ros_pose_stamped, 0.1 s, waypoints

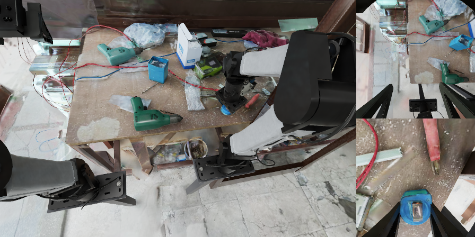R 224 -314 23, 5 -28 -96, -93 -37 7, 52. L 281 265 304, 48 1 -88, 0 -100 -1, 92. Camera -95 15 525, 50 -18 -85, -19 -98 9
right_pose: {position: {x: 0.2236, y: -0.3139, z: 0.0233}, orientation: {x: 0.822, y: -0.550, z: 0.099, w: 0.107}}
right_gripper: {position: 0.0516}
left_pose: {position: {x: 0.2806, y: 0.2647, z: 0.3038}, orientation: {x: -0.969, y: 0.004, z: -0.248, w: 0.005}}
left_gripper: {position: 0.0922}

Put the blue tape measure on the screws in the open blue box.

right_pose: {position: {x: 0.2448, y: -0.3044, z: 0.0791}, orientation: {x: 0.842, y: -0.518, z: 0.121, w: 0.089}}
right_gripper: {position: 0.0108}
left_pose: {position: {x: 0.2806, y: 0.2647, z: 0.3039}, orientation: {x: -0.969, y: 0.004, z: -0.248, w: 0.005}}
